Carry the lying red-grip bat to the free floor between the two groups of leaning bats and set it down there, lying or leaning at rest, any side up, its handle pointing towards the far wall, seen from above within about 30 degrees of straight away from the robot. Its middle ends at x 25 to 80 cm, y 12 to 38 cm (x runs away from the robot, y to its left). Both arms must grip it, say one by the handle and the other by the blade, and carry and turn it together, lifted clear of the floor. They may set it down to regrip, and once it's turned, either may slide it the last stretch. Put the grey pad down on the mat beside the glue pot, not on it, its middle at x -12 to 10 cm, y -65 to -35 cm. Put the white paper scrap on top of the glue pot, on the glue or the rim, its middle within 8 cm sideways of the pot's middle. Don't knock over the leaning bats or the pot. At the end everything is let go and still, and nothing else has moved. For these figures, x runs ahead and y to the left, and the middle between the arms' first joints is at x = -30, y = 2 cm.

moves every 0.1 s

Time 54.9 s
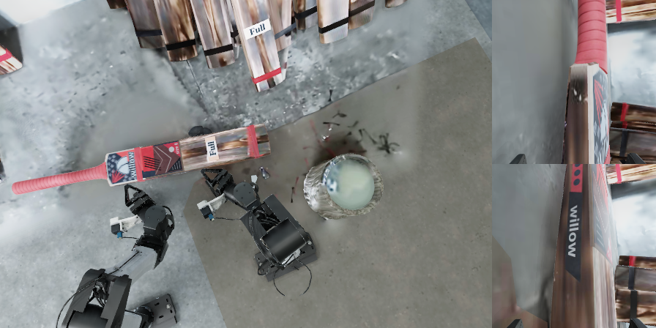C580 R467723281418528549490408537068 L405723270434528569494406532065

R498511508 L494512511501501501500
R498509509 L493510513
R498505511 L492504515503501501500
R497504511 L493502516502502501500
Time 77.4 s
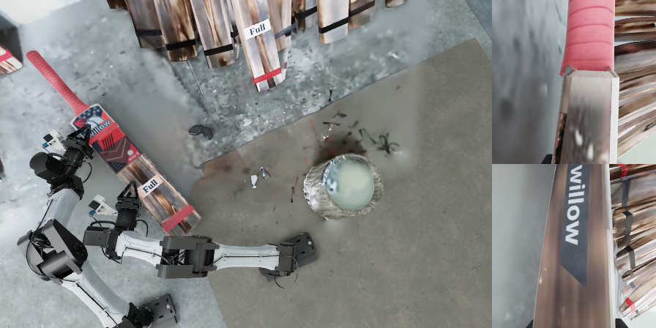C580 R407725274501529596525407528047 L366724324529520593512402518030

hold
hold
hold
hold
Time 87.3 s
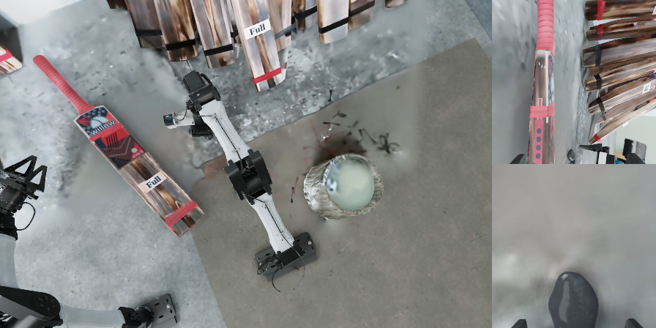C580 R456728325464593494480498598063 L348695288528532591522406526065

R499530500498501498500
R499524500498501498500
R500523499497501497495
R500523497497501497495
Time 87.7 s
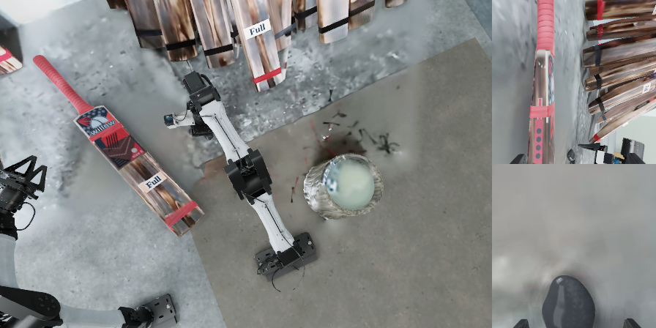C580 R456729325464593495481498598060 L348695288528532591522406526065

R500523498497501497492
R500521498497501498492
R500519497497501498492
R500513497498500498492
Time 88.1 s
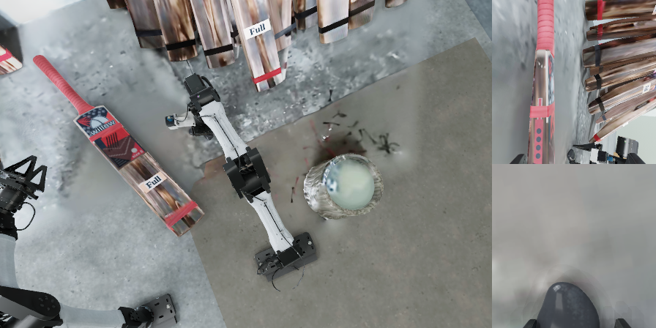C580 R456734325465593493482500598049 L348695288528532591522406526065

R500505498499500499492
R499502499500500500492
R500502499500500500492
R500502499500500500492
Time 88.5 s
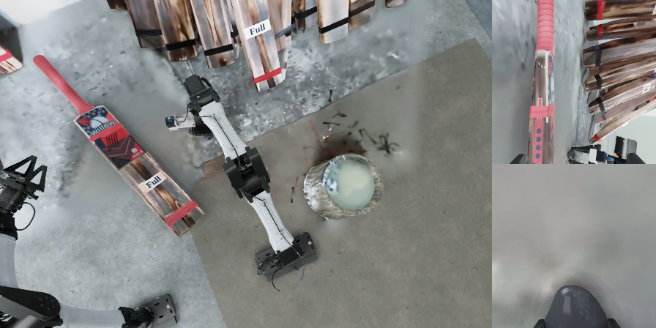C580 R456734325465594492482501598039 L348695288528532591522406526065

R500502500500500499492
R501502500501500499492
R501501500501500499492
R501502500501500499492
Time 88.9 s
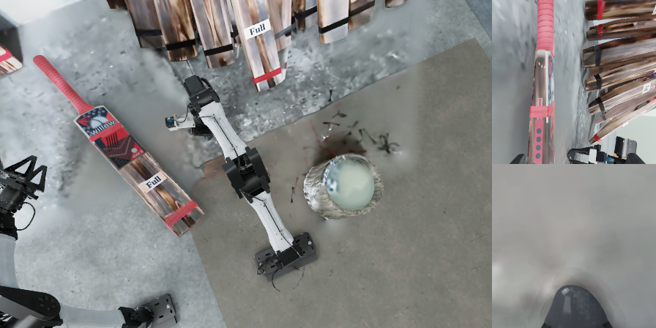C580 R456734324465593492482501598030 L348695288528532591522406526065

R501502501501500499495
R501502501501500499495
R501497501501500499506
R501492501
R503482501502500500500
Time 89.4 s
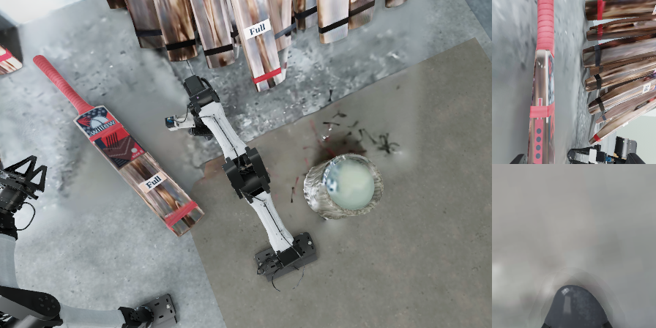C580 R456734324465593492482501598030 L348695288528532591522406526065

R505472502503500501500
R507462504505500502500
R509453504506500503500
R508454504505500503500
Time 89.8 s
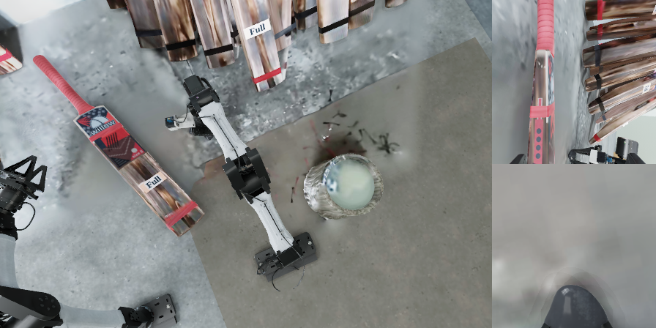C580 R456732324466594493482501598030 L348695288528532591522406526065

R506457503505499504500
R504465503504499504500
R504469504504500504500
R504469504504500503500
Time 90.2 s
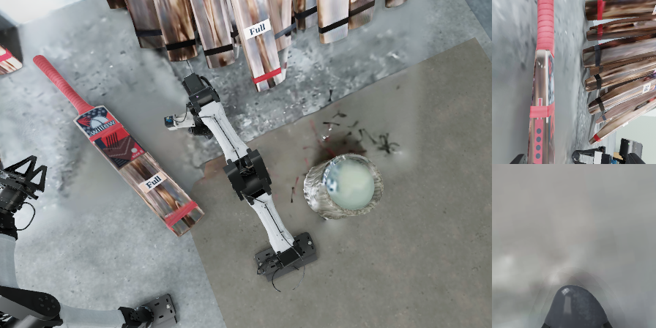C580 R457730324466594494481500598030 L348695288528532591522406526065

R504470504504500503500
R503472504504500503500
R501479504503500503500
R500489502
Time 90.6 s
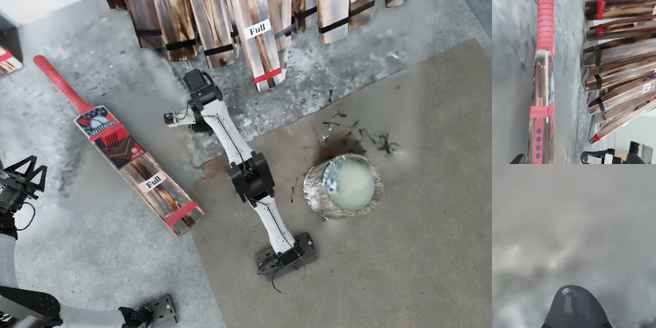C580 R458722325464593498482495598030 L348695288528532591522406526065

R498499500
R498503498
R498503498
R498503499
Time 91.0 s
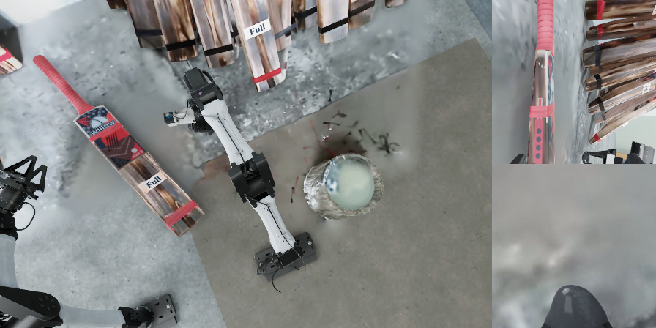C580 R458722325464593498482495598030 L348695288528532591522406526065

R498503499
R498503499
R499503499
R499503500
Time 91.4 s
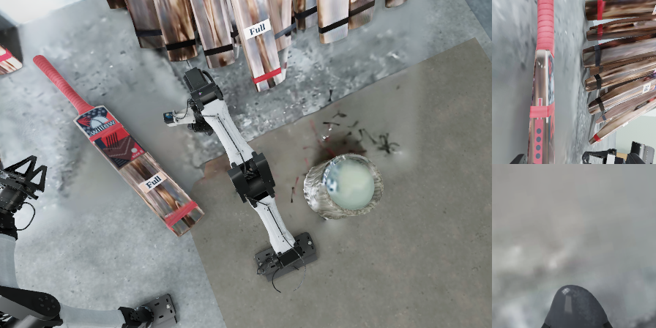C580 R458722325463593497481495598030 L348695288528532591522406526065

R499503500
R499503500
R507501501499502500500
R515498503499505500500
R528493504499508500500
R539485507500512500500
R539475510502513501500
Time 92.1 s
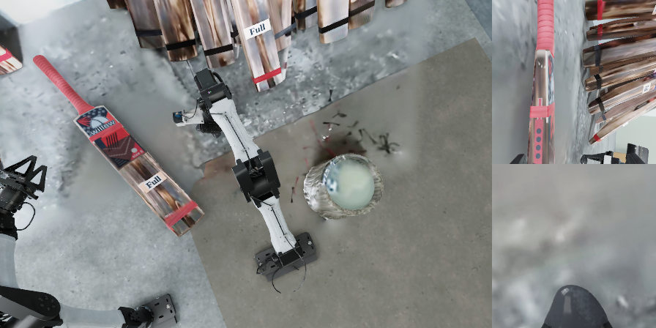C580 R466723325464593495488501599030 L348695288528532591522406526065

R538469512504514501500
R538472510504514501500
R539477507502514500500
R543482505501514500500
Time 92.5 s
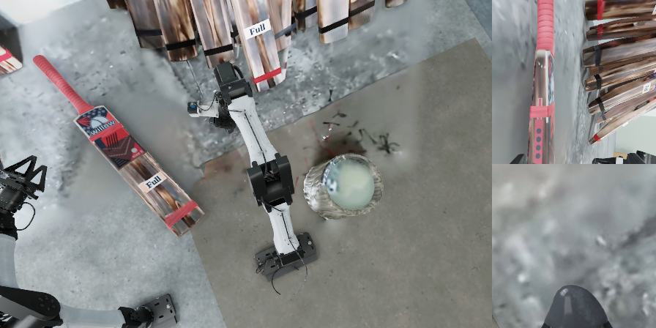C580 R479716328463593502501498600030 L348695288528532591522406526065

R544484505501515499500
R545485503500515499500
R544486503501514499500
R545489501501514499500
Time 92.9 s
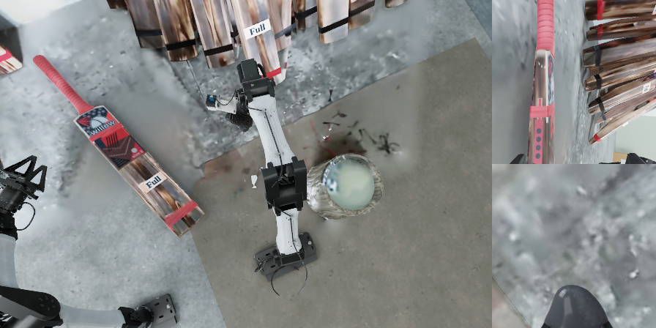C580 R493713329464593506516500599030 L348695288528532591522406526065

R546492499501514499500
R546495497502514499500
R546497497502514499500
R545498497502514499500
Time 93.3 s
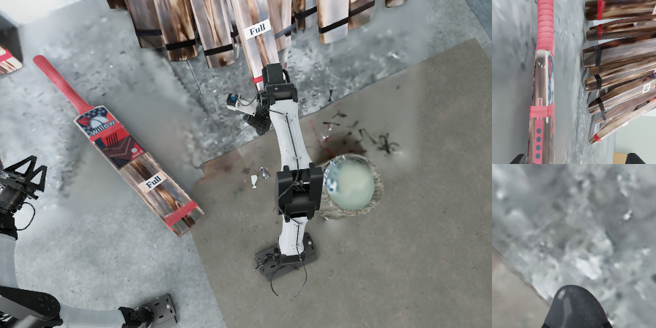C580 R508713327465593509529502596030 L348695288528532591522406526065

R544500497503513499500
R544503495502513498500
R543504494502512498500
R543505494503512498500
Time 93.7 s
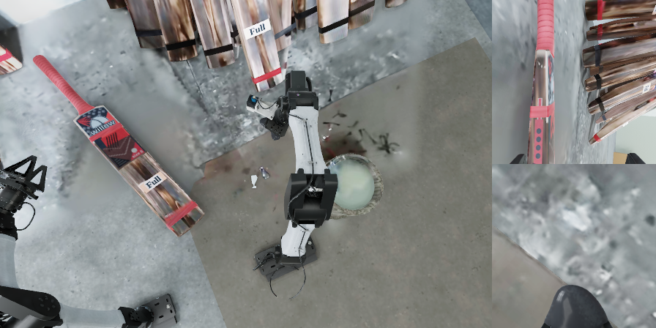C580 R520715324466593512540503592030 L348695288528532591522406526065

R543507493503512498500
R543507493503512498500
R543508494503511498500
R543509494503511498500
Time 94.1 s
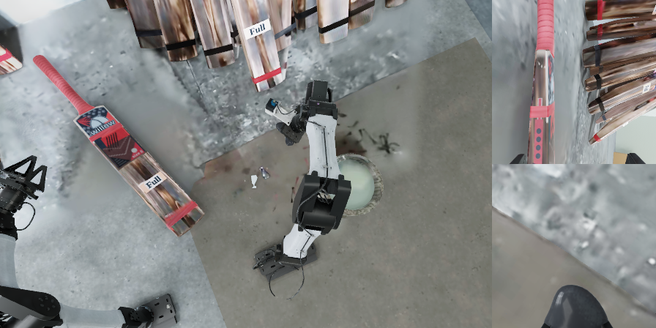C580 R533719321468593516552503586030 L348695288528532591522406526065

R540509494502510497500
R532513495503507497500
R523515497503505497500
R517517497503503497500
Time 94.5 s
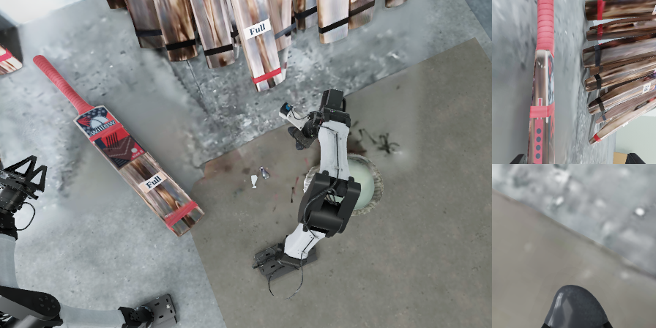C580 R544725319470593519560504580030 L348695288528532591522406526065

R514514499503503497500
R511513500502502497500
R508512501502501497500
R506513501
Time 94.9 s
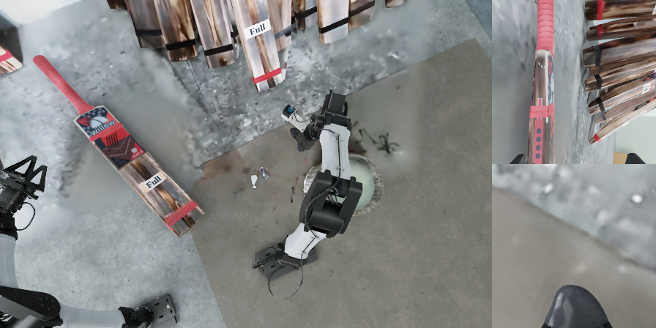C580 R546728319470593521562502579030 L348695288528532591522406526065

R505515499
R505516498
R505518497
R504519497
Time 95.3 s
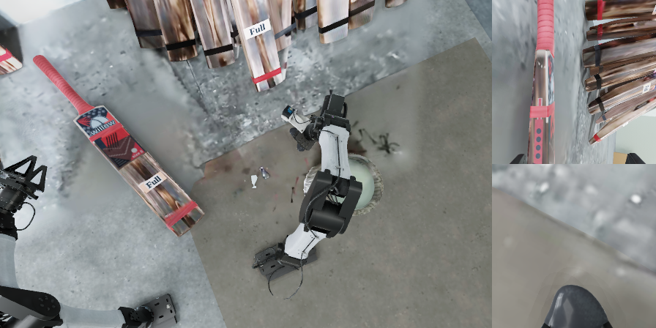C580 R546729319471593523561500579030 L348695288528532591522406526065

R504517496
R504515496
R504513495497501499500
R504513495497501499500
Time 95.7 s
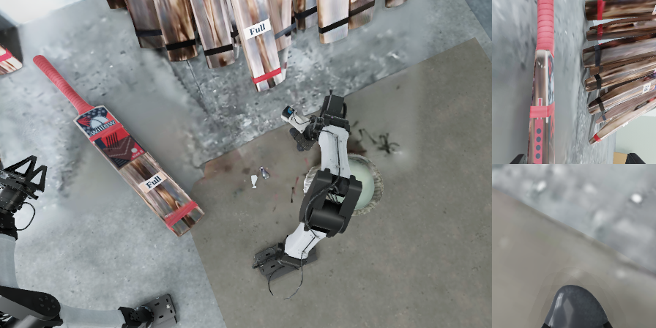C580 R546730320471593523561499579030 L348695288528532591522406526065

R504513495497500499500
R503511495497500499500
R503507497
R502502499
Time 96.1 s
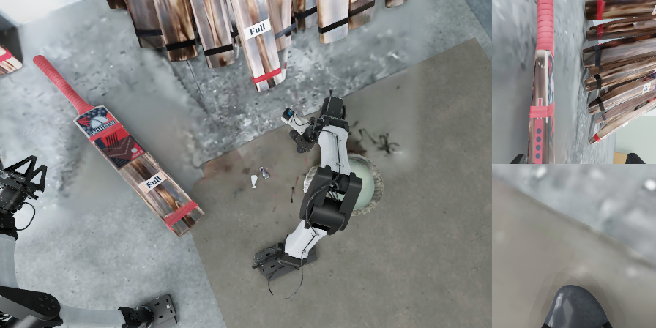C580 R547733318471593521561501579030 L348695288528532591522406526065

R502500500
hold
hold
hold
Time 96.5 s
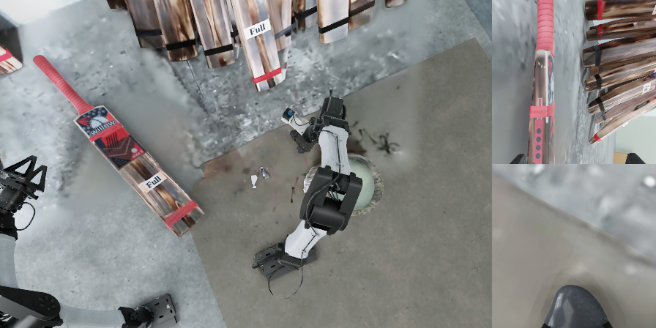C580 R547733318472594521561501579030 L348695288528532591522406526065

hold
hold
R500500500500500500520
R500500500501500500520
R500500501501500500512
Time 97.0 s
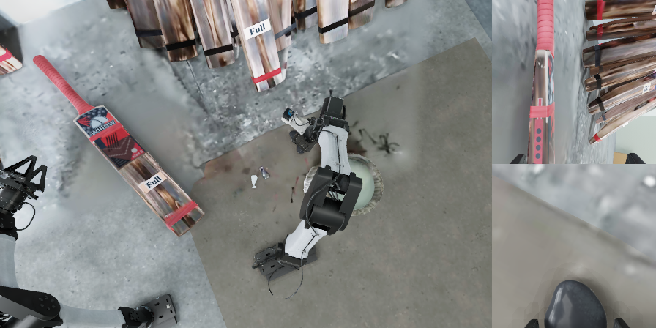C580 R547733318472594521561501579049 L348695288528532591522406526065

hold
hold
hold
R499489499
R499479499
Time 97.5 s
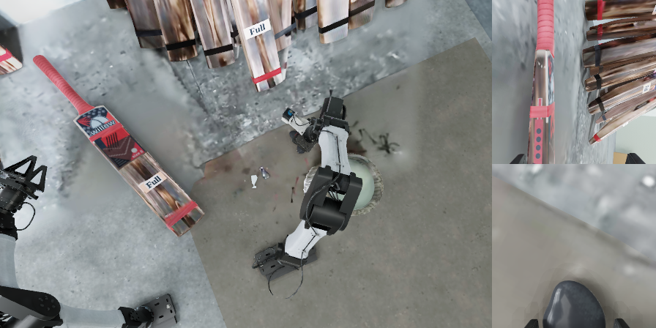C580 R547733318472594521561501579049 L348695288528532591522406526065

R497463497499503499500
R495448496499505499500
R487448489498511497500
R480457480495518496500
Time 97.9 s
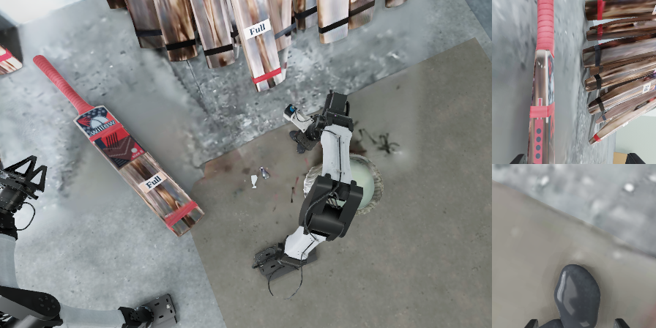C580 R548725318474594521565501576049 L348695288528532591522406526065

R472474472492522495500
R470488467489525495500
R472494466488527495500
R475494468489528494500
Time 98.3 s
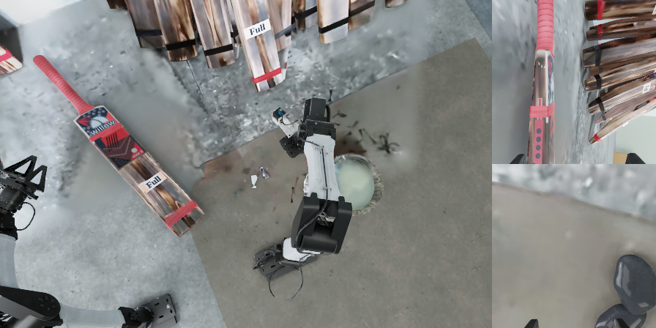C580 R536720308483597515579505561049 L348695288528532591522406526065

R474491468491529494496
R473490467492529493500
R482490475495523495500
R482491475495521495500
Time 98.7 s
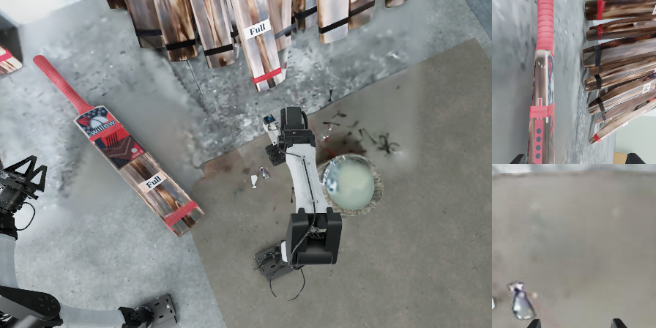C580 R528720299490599509589505544046 L348695288528532591522406526065

R480493473495521495500
R476493469495520495500
R472492468496518496500
R477491470497517496500
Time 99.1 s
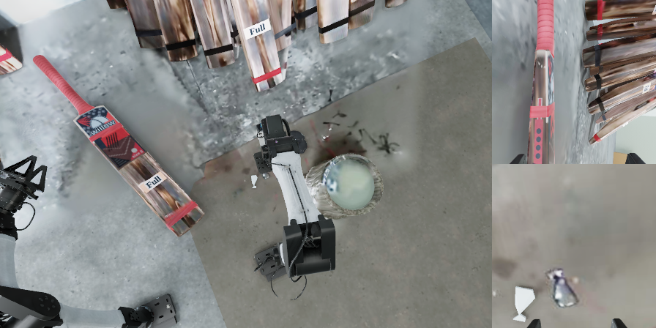C580 R519720290495600504596504528046 L348695288528532591522406526065

R481492474498515496500
R484493477498514496500
R489493482499511497500
R491493485500510497500
